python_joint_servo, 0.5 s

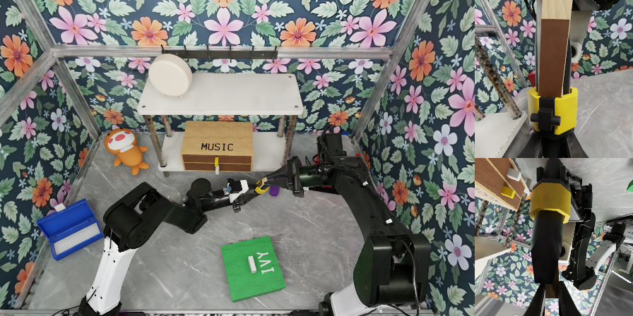R joints 2 86 73 -48 -66 98, 319 -140 255, 15 92 -37, -94 1 -35, 14. L joints -38 128 61 73 38 15, 357 -115 147, 22 -97 7, -92 -23 -32, 21. Camera -130 -44 883, 64 -1 -76, 0 -100 1
right.servo_j([0.040, 1.509, 1.265, -0.836, -1.154, 1.708])
right.gripper.move(0.014)
left.servo_j([-0.668, 2.238, 1.071, 1.276, 0.664, 0.256])
left.gripper.move(0.021)

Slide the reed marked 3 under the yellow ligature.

right.servo_j([0.028, 1.551, 1.331, -0.927, -1.142, 1.677])
right.gripper.move(0.010)
left.servo_j([-0.668, 2.238, 1.071, 1.277, 0.656, 0.256])
left.gripper.move(0.010)
